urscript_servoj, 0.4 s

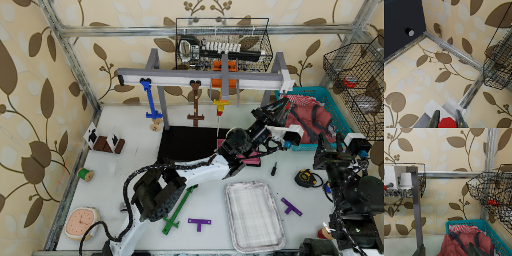R joints -4 25 30 5 0 0, 259 -325 367, 98 -7 18, -7 -100 0, 40. L joints -57 126 97 61 -3 68, 350 -215 407, 51 -68 53, -4 -63 -77, 14. Camera -115 49 881, 62 2 -78, 0 -100 -2
servoj([-0.0615, 0.4308, 0.5311, 0.0874, 0.0083, -0.0065]) # right
rq_move(145) # right
servoj([-0.9882, 2.2035, 1.6892, 1.0616, -0.0604, 1.1798]) # left
rq_move(217) # left

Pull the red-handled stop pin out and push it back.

rq_move(146) # right
servoj([-1.0217, 2.1389, 1.6067, 1.0551, -0.0897, 1.2038]) # left
rq_move(255) # left
